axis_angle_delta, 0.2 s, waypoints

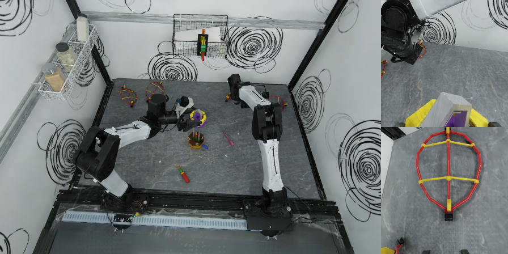R 547 -305 84, 37 -69 -61, -87 -4 -48, 24. L 321 10 229, 25 -95 -18, -97 -26 1, 66. Camera -197 24 930, 55 1 -84, 4 -100 1

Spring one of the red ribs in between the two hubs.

right position: 0.9 -1.1 -1.4; rotation: 0.47 -0.25 0.85 1.0; gripper: 2.4
left gripper: 2.6
